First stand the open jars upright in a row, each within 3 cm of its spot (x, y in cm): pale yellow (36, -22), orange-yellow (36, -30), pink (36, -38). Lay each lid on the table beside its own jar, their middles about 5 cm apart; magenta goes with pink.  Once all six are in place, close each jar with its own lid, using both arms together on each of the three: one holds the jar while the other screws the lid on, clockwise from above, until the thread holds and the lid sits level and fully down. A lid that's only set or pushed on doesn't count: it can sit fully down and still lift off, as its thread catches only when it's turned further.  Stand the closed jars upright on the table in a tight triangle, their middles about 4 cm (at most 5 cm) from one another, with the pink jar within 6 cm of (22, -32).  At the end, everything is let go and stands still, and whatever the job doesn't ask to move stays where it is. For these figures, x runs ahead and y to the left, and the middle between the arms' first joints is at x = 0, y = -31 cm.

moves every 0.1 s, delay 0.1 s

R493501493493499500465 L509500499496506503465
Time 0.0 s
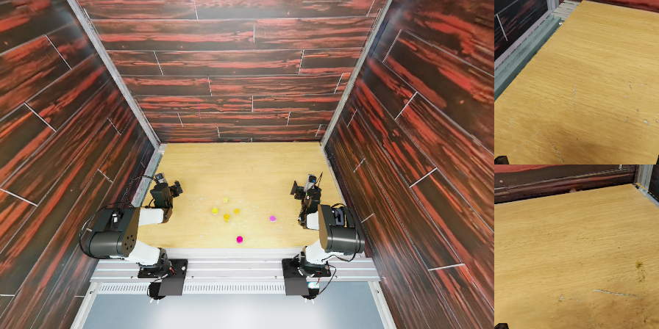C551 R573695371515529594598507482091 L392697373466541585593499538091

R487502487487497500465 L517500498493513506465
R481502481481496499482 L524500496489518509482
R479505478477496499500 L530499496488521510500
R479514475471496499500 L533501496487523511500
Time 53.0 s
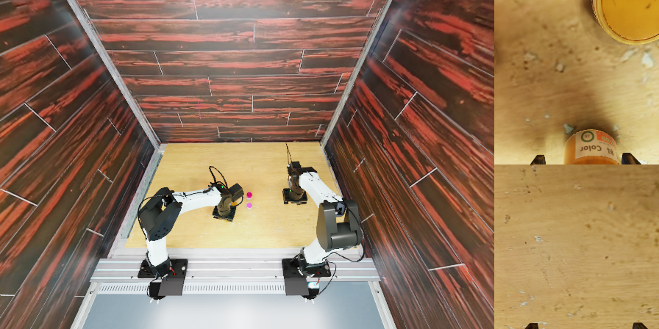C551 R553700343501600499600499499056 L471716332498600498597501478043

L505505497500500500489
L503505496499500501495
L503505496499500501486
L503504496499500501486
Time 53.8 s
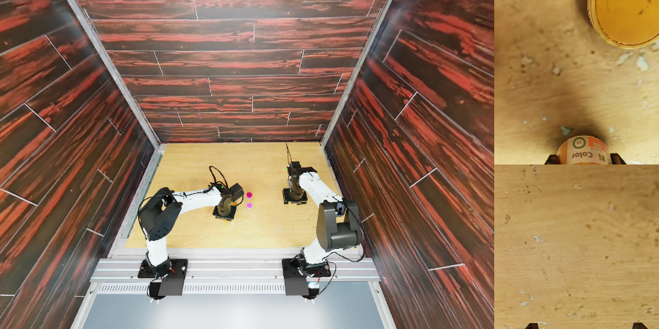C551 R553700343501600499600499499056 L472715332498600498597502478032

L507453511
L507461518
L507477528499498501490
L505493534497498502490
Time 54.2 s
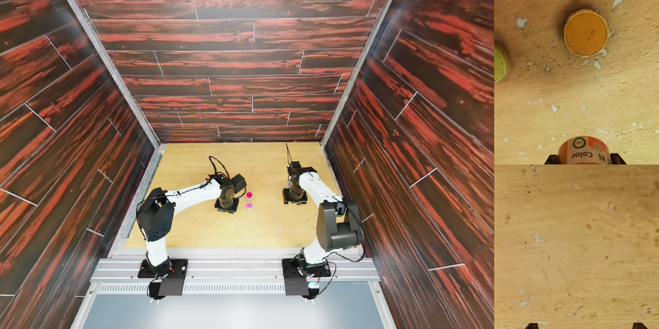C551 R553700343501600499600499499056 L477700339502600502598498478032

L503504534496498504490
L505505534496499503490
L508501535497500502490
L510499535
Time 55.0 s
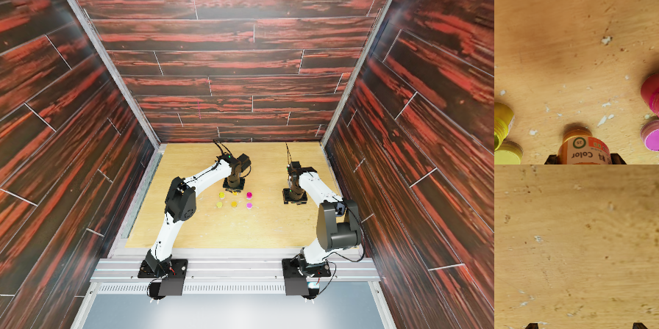C551 R553700343501600499600499499056 L483704364501600501599499483032

L499518501497501502490
L500519501
L501521502
L500522501
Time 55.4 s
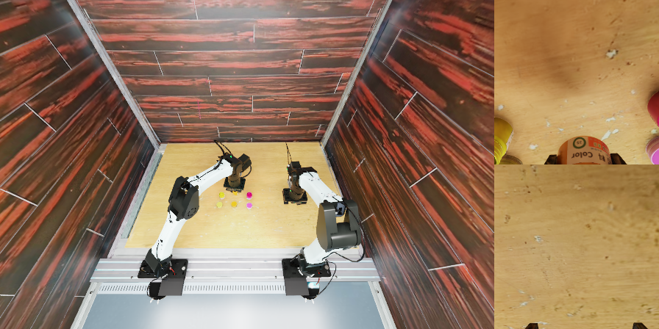C551 R553700343501600499600499499056 L483707364500600500598500482032

L500520501
L500518500
L500517501
L500518500
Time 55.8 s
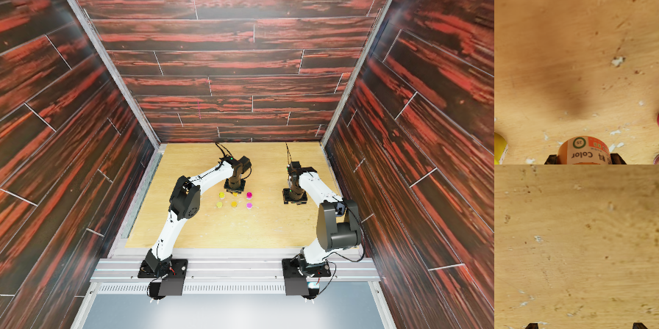C551 R553700343501600499600499499056 L483711365500600500598500482032

L500517500
L500515500
L500512500
L500510499
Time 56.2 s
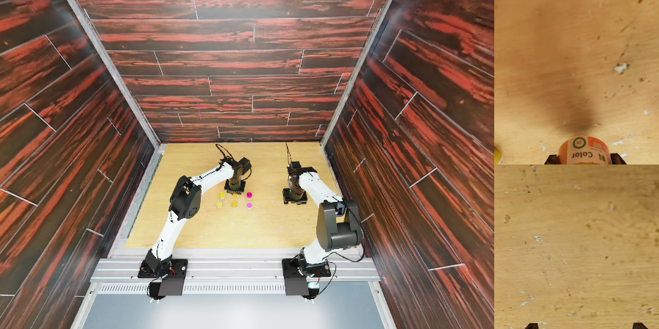C551 R553700343501600499600499499056 L483713365500600500598500482032

L499509499
L499509499
L499509498
L499509498
L499509498
L498509498
L498509498
L499507498
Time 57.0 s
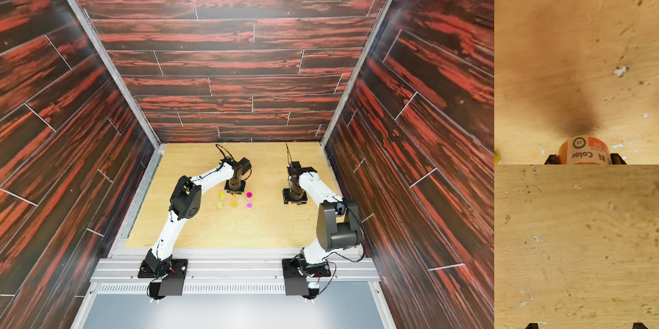C551 R553700343501600499600499499056 L483713365500600500598500482032

L499506499
L499505499
L499505499
L499505499
L500505499
L499505499
L500505500
L500503500
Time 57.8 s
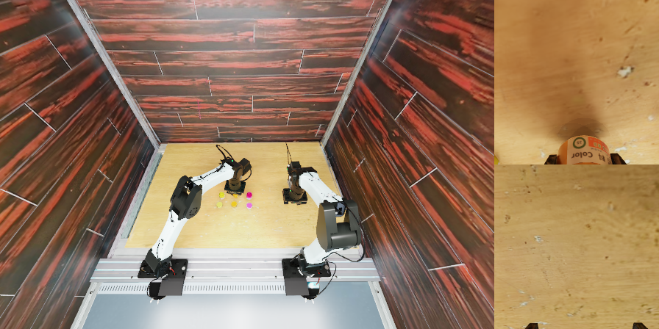C551 R553700343501600499600499499056 L483714365499600499598500482032

L500503500
L500502500
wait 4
R489500498506498501500 L500505499
R477500496511497502500 L499508498
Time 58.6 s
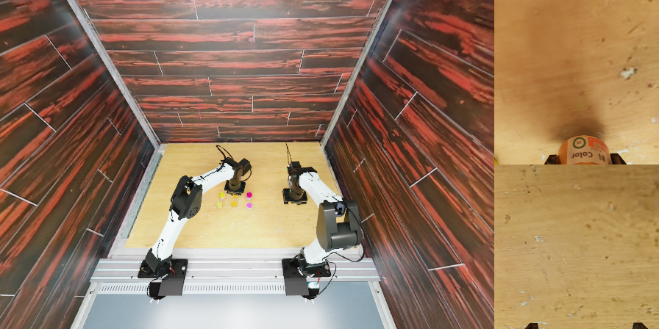C551 R553700343501600500600499499056 L483715365499600499598501482032

R464499493518495503500 L499507498
R456495496524495504500 L499505499
R469494503520498504500
R470494507522500504507 L501501500500500500517
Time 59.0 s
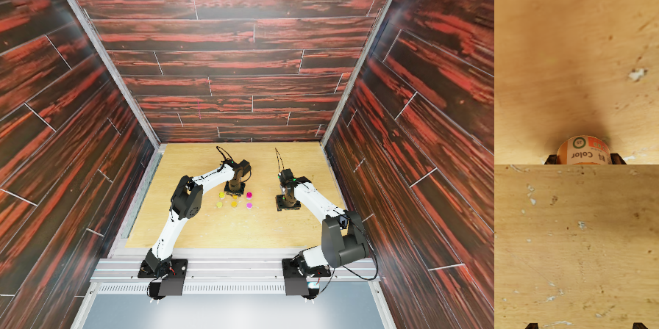C551 R541701336497599514600502509056 L482717364498600498598501482032

R467496508524501504507 L501500500500500500517
R472496505520500503500 L501500500500500500513
R469493507522500504500
R466491510525501505500 L501501500
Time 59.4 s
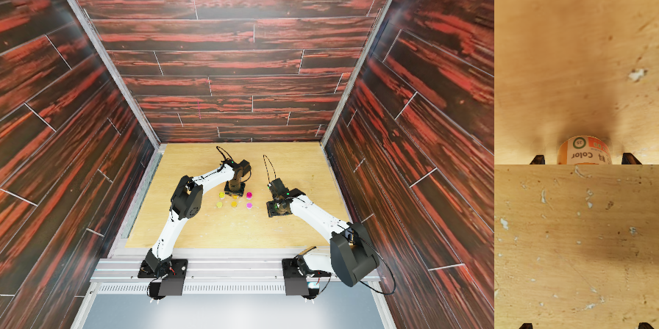C551 R533702335494596527599502513062 L482717364498600498598501482047

R472493507521501504500
R469491507522501505500 L501489501
R466489510526502506500 L501477501
R472490508522501505500 L501477501
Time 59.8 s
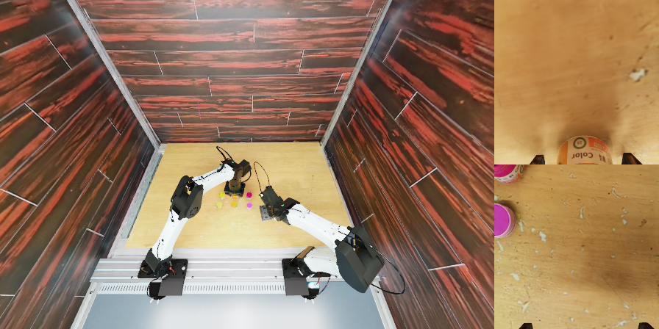C551 R522702334491589544598500519062 L483715364498600498598501482048

R469488508523501507500 L500470500501503499500
R466485511526502509500 L498465497501507499500
R470486509522502508500 L498468497501507499500
R467487508523501508500 L493464498504512498508
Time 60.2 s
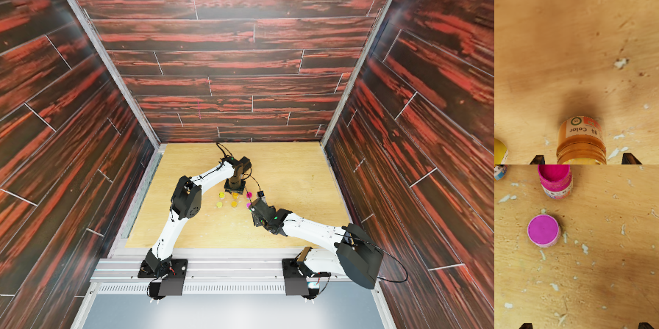C551 R513703332486581556597500525062 L483711365498600498598501479048

R464487508526502508500 L487460497506517496508
R471489506522502507500 L488463497506514496505
R468487505523501508500 L482467499509517495500
R465483507526502510500 L478476500510520494500
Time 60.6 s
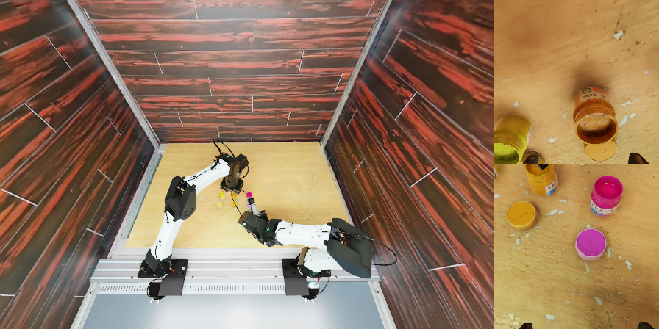C551 R503703331482570569596497529062 L479704363500600500594500466056

R470485506522501509500 L481483499508517496500
R467485503522500510500 L482482503510518494500
R464480504525500511500 L483481505512521493500
R470482503521500509500 L486483502510517494500
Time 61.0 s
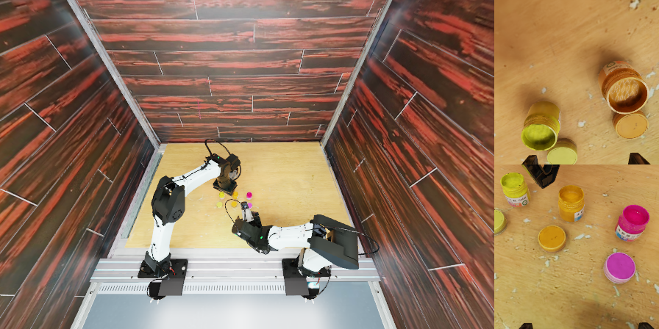C551 R494703331477557579595495531062 L471703361502600503588500452056

R467482500523499509500 L486485504510516493500
R465478501525499511500 L487489506510516493500
R471480501521500510500 L489492502508513494500
R471478499520499510500 L497496505507509495500
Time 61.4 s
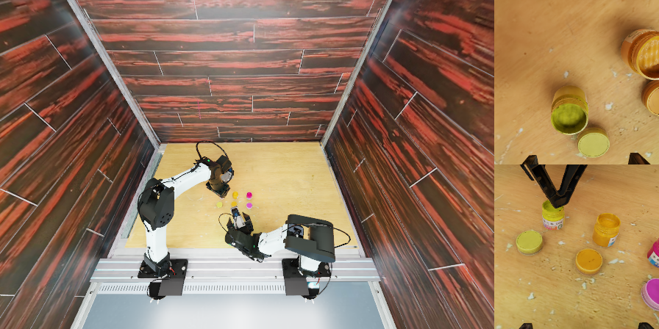C551 R482705329470540587592488537062 L461703360504600506579500438056

R472472501519500512500 L505498508507506495500
R471475499519500511500 L508501506506504495500
R475477498516500510500 L506501505504502495500
R480476499514500511500 L506498504504501496500
